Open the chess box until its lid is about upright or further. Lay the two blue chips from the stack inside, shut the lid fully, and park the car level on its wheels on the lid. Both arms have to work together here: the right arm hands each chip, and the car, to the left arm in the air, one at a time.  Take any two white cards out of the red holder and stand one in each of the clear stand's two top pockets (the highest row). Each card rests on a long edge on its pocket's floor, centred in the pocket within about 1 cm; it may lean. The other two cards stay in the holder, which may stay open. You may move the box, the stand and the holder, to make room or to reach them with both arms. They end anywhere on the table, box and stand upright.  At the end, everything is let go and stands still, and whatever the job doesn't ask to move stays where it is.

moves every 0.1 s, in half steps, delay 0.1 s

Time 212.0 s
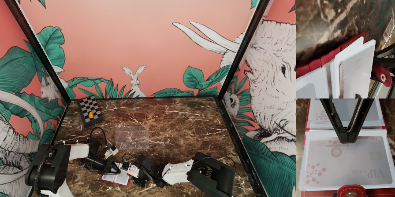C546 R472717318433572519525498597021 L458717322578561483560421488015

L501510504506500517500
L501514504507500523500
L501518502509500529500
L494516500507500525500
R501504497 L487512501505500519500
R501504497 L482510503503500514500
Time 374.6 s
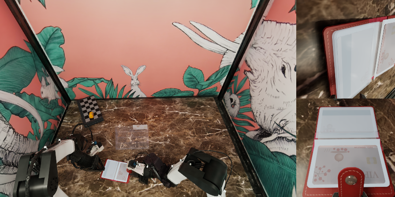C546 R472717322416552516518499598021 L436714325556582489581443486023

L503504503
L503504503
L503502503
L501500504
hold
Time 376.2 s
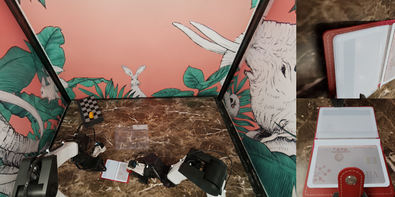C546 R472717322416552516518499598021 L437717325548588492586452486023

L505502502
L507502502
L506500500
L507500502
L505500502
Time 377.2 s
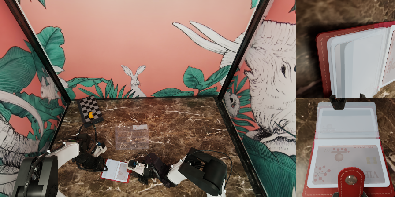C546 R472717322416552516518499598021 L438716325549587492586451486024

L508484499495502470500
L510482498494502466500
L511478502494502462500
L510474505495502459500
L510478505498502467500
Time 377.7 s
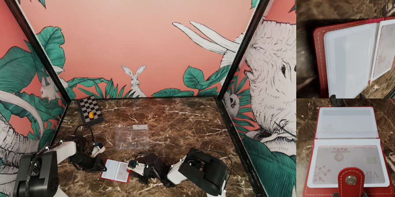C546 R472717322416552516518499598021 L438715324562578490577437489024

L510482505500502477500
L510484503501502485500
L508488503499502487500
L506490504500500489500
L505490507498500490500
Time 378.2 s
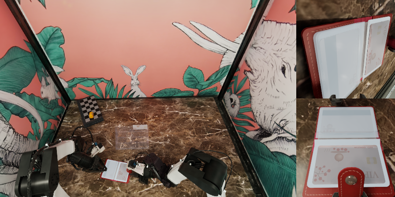C546 R472717322416552516518499598021 L439714324567574489572432488024

L502492506499500492500
L501496504
hold
hold
hold
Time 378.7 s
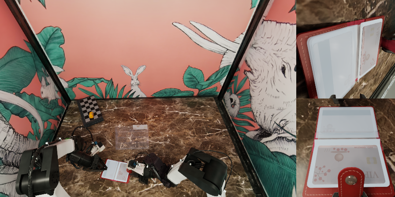C546 R472717322416552516518499598021 L440713325570571488570429488024

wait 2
L498504501501498515508
L496506501504498526508
L493510505506498538500
L493512503509500546500
L489518504507498551500
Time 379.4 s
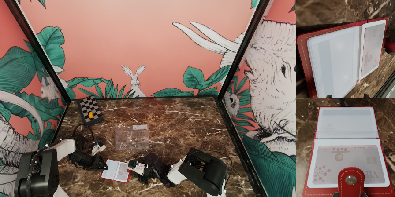C546 R472717322416552516518499598021 L440712325561578490577438486031

L484520504507496553500
L481522507508494555500
L479520508510492554500
L480522510511492558500
L480522510514492559500
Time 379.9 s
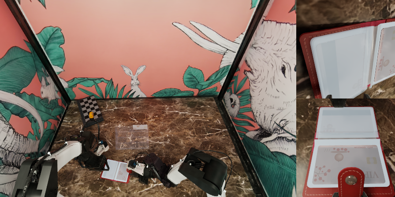C546 R472717322416552516518499598021 L441714325537592490591461483031

L481522512515492563500
L479520512518490564500
L479518517517488549500
L477514517515488533500
L479516517512488519500
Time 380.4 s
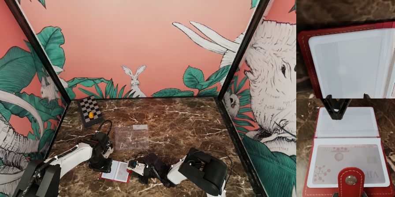C546 R472717322416552516518499598021 L441717324511599494597488480031

L480518516512492515500
L480518514510494515500
L481516512510494515500
L483516513510494515500
L485516512509496514500
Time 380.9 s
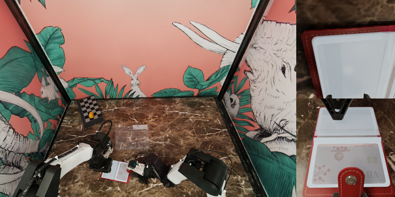C546 R472717322416552516518499598021 L441717324511599494598488482031

L485516512509496514500
L487516511509496514500
L489516511509496514500
L492516512509496514500
L492516512509496514500
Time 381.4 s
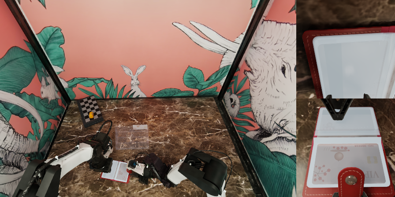C546 R472717322416552516518499598021 L441717324510599494598489483031

L492516512509496512500
L492516512508496510500
L492516512508496510500
L491516510508498510500
L492516512508498510500
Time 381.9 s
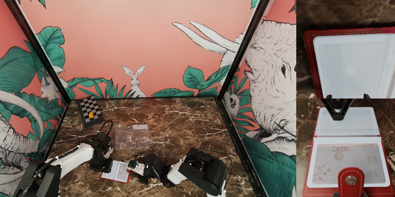C546 R472717322416552516518499598021 L441717324509599495598491483031

L491514510507498508500
L491514510507498508500
L491514510507498508500
L491514510507498508500
L491514510507498508500
L491514510507498508500
L491514510507498508500
L494508507507498508500
L497500503507498508500
L493494505507498508500
L489488506507498506500
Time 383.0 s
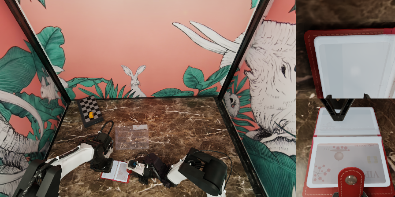C546 R472717322416552516518499598021 L441717324507600496598493483031

L486490509508498503500
L485490510508498503500
L485490510508500503500
L481492512508500503500
L485492510508500503500
L486492509508500503500
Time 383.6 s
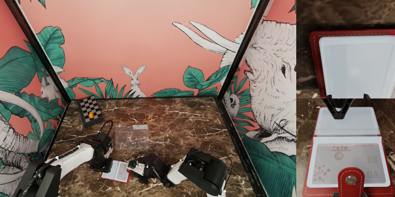C546 R472717322416552516518499598021 L440717325507600496598493484031

L490492508506500504500
L490492508506500504500
L490494508506500504500
L490498508508500503500
L492500507508500503500
L496504506505500502500
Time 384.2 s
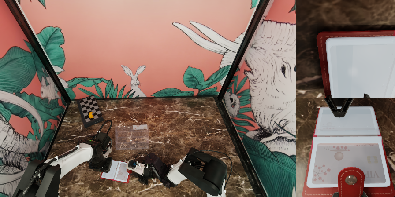C546 R472717322416552516518499598021 L439717325506600497599494484031

L498506505
L498508505
L499508503
L498506501
L499506503
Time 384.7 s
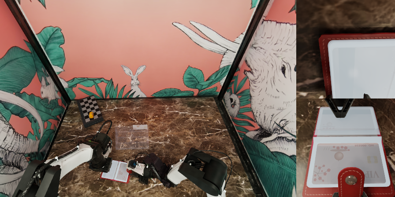C546 R472717322416552516518499598021 L439718326506600498599494484031

L499504503
L498504501
L498504501
hold
hold
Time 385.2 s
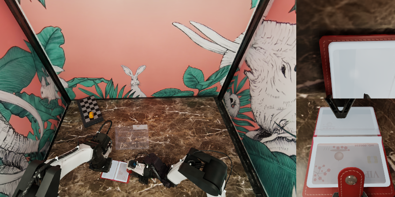C546 R472717322416552516518499598021 L439718326505600499599494484031

hold
L502502499
L504502499
L506502498
L507502497
L506500498
L506500498
L506498498
L507498497
L506498500
L508496499
L508496499
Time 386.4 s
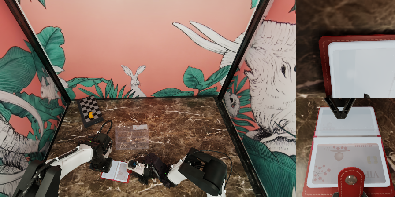C546 R472717322416552516518499598021 L439718326504600499599496484031

L508494499
L506494500
L506492500
L506488500500500496500
L506486500499500492500
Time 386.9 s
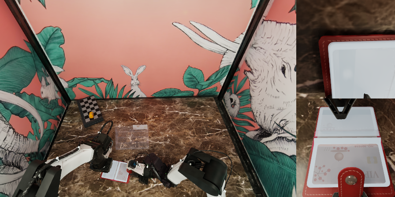C546 R472717322416552516518499598021 L439718326504600499599496484031

L506484500498502490500
L508480499498502488500
L508478499499502485500
L509476501498502484500
L509476501499502485500
L508480503500502489500
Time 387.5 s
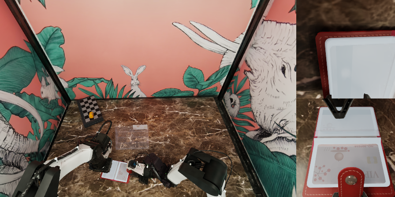C546 R472717322416552516518499598021 L440718325508600497599492485031

L507480506502502493500
L507482506502502493500
L505482509503502492500
L505484509504502494500
L502490506
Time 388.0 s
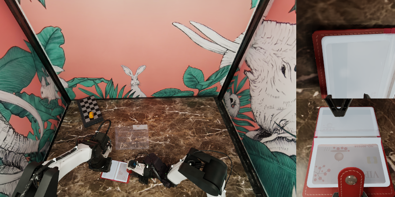C546 R472717322416552516518499598021 L440716325511599498598489484031

L501496502
hold
hold
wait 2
L506494500496500484491
L511488500495500470491
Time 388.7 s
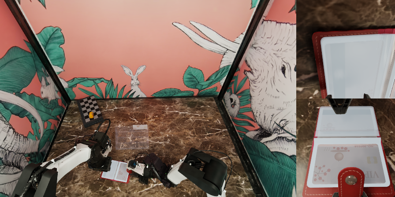C546 R472717322416552516518499598021 L441715325513599498598487484028

L517484500494500455494
L526484496493504449500
R497498499498500494490 L536486495493506447493
R497494499498500488490 L541490491493508447494
R496490501496500484490 L543498488491508448500
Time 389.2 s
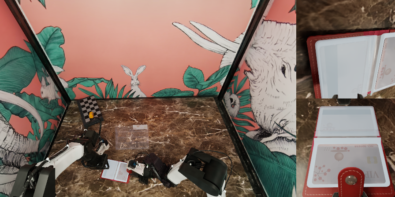C546 R472717322417554516518499598021 L443712327539592496591461487016

R496488500497500482490 L542502486488506447500
R495486498497500482490 L542506486488504447500
R495484498499500481490 L543506484490504446500
R494480500499500481490 L541506484490504446500
R494478502499500481490 L539506485492504445500
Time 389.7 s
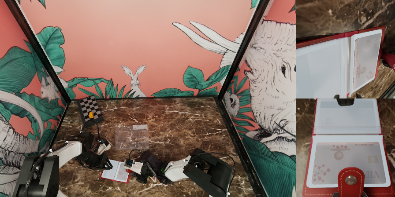C546 R472717322425565514519500598021 L448712326564576490575435489016

R494478502502498489490 L536508486494504457500
R494478502502498495490 L532510488497502469500
R494480502 L527510487498502477500
R490476502506498504490 L524514489497502482500
R488476502506498504490 L523520487494502485500
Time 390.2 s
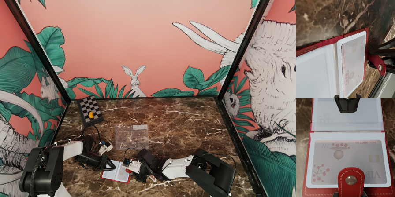C546 R472717321430571513518500598021 L451714326576564489563423489016

R488476502505500507490 L522522485495502487500
R487476505505500507490 L518516485494500489500
R487478505505498507490 L515512484495502491500
R487482505505498507490 L513508484493502492500
R489486504502500506490 L513508482493502492500
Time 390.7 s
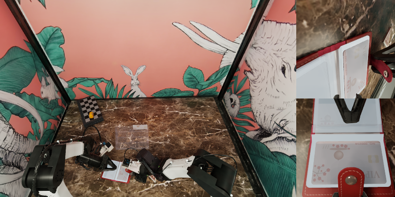C546 R472715322430570514518499598021 L452715327578562490561422489016

R493490503 L513508482493502494500
R494492502 L513508482493502494500
R494494502 L509508484494502496500
R496494501 L507504489494500496500
R496498501 L503502497
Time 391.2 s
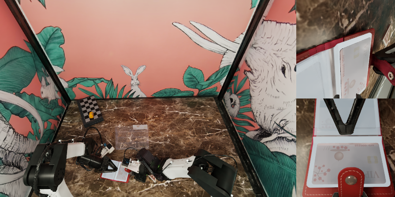C546 R471714322429569514518499598021 L454716325579560487559420491016

hold
hold
hold
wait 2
L501504497500500504500
L506506498500500506500
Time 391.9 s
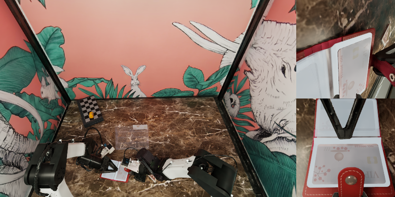C546 R471714322429569514518498598021 L454716325580559487558419491016

L507510497502500510500
L505510502502498512500
L500508506504498511500
L495506510504498511500
L495506510505498509500
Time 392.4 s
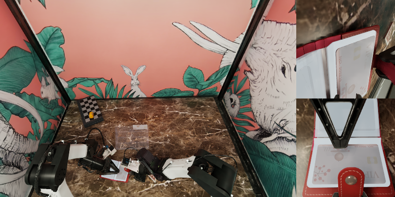C546 R471714322429569514518499598021 L456718323579560486560420492016

L495508510505498509500
L495506510505498509500
L495506508505500509500
L498506507507500508500
L499506509507500508500
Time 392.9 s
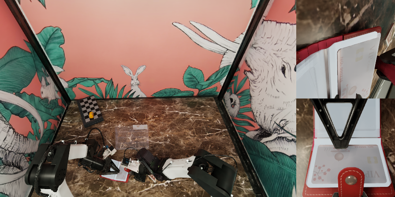C546 R471714322429569514518499598021 L456718323578561486560421493016

L502504506507500508500
L503504507505500507500
L504504505505502507500
L506504504504502505500
L504504505504502505500
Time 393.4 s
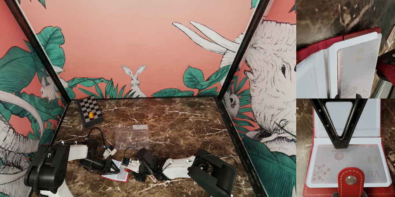C546 R471714322429569514519499598021 L457718323577562487561421493016

L504504505504502505500
R497498499 L502504506506502504500
R497498499 L502504506506502504500
R497496499 L502504506506502504500
R497496499 L502504506506502504500
L502504506506502504500
L502504506506502504500
L502504506506502504500
L502504506506502504500
L501504504506502504500
L502504506506502504500
L502504506506502504500
R500502500502498510490 L497502503505502507500
R502506499505498518490 L493502503506502511500
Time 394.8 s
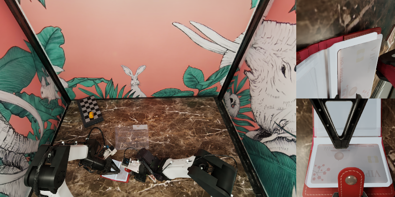C546 R471715322429569514519499598021 L457718323577562487562422493016

R502510499505498524490 L489500504507502512500
R502514499505498526490 L485498506508502514500
R504518499505498526490 L481496507505500513500
R506520500503498525490 L479494508505500513500
R507516502502500516490 L479486506504500509500
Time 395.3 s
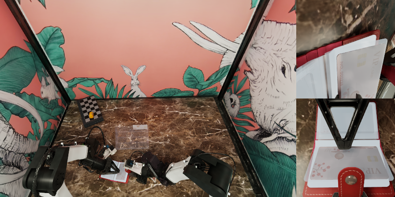C546 R471716321418555515518499598021 L456718323574566487565425491016

R508514503501500508490 L479478506503500507500
R510512505 L478470509505500507500
R515518505 L476468509504500505500
R521530505498504490490 L458464507505500507500
R525536503497506486490 L442462505504500509500
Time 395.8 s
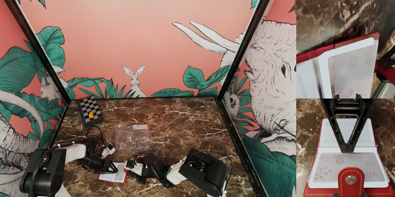C546 R469713320413547514515499599021 L453715323573567488567426490016

R523536504497506486490 L421462500503500514500
R521530505498506488490 L412462495503504514500
R515522505498504490490 L436472490502506512500
R512516504499504492490 L439486487501508513500
R506510504500502494490 L443498485499508513500
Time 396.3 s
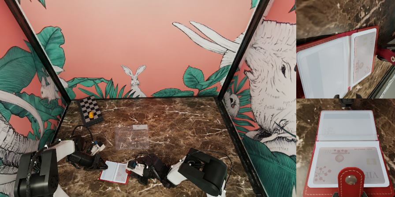C546 R471717320415551514516500599021 L440711325570571491571430490016

R503506503 L443500492501506513500
L451512495500504511500
L466520494497506510500
L474524493497504508500
L479516495498504507500
